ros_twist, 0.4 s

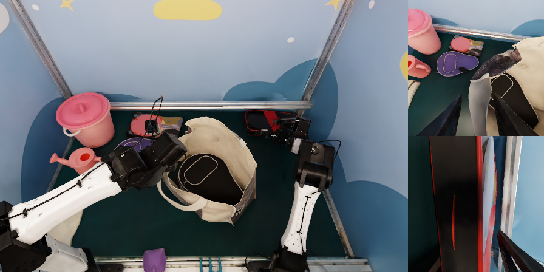R 617 -422 40, 84 25 -48, 49 -1 87, 69. L 295 74 285, 76 2 -65, 9 -99 7, 55. Camera -120 -51 879, 63 -2 -77, -2 -100 1

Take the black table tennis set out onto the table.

right_twist: {linear: {x: -0.093, y: 0.002, z: 0.004}, angular: {x: 0.00, y: 0.26, z: 0.01}}
right_gripper: {position: 0.081}
left_twist: {linear: {x: 0.000, y: 0.000, z: -0.001}, angular: {x: 0.00, y: 0.01, z: -0.01}}
left_gripper: {position: 0.041}
